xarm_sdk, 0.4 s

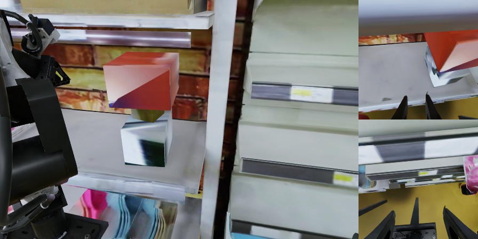R 204 -339 244, 55 -3 -84, -6 -100 0, 63. L 197 366 246, 86 -8 -51, -9 -100 1, 22. Camera -269 -45 413, 87 21 -45, 23 -97 0
right.set_servo_cartesian([203.9, -339.2, 244.2, -179.7, -33.2, -3.4])
right.set_gripper_position(582)
left.set_servo_cartesian([197.1, 365.8, 246.1, 179.1, -59.4, -4.1])
left.set_gripper_position(202)

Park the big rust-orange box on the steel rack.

right.set_servo_cartesian([229.5, -289.8, 235.8, -165.8, -43.8, -26.5])
right.set_gripper_position(570)
left.set_servo_cartesian([219.8, 378.2, 232.0, 160.7, -73.3, 3.3])
left.set_gripper_position(0)
